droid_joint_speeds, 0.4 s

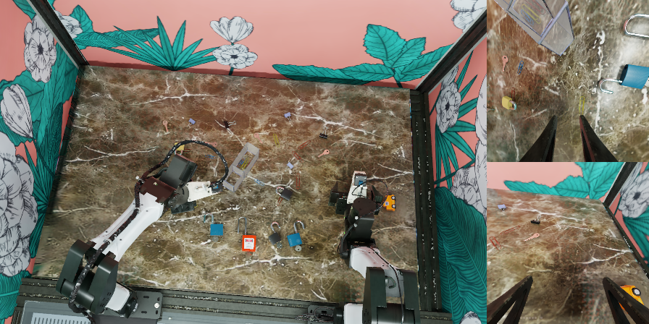R joints 0 91 22 38 7 -3, 375 -326 61, 85 -12 -52, -8 -99 11, 97. L joints -24 95 61 -40 5 52, 312 153 74, 22 -18 -96, -95 -25 -17, 32. Camera 61 -17 1226, 30 2 -95, 8 -100 0

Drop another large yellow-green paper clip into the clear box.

[0.00, 0.00, 0.00, 0.00, 0.00, 0.00, 0.00, 0.01, 0.04, -0.01, -0.05, 0.01, 0.01, 0.67]
